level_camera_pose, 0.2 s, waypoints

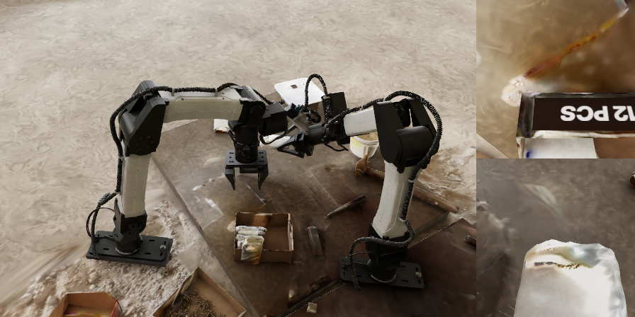R 134 803 911, -83 49 26, 27 -4 96, 52. L 24 794 730, 2 99 -16, 100 -2 0, 61. Camera 919, 0 69 72, 100 0 0
R533701478417549526527496596052 L506698433502599484600498500061

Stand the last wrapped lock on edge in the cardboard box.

R544693469435562545553494585030 L501698455499600505600501495060
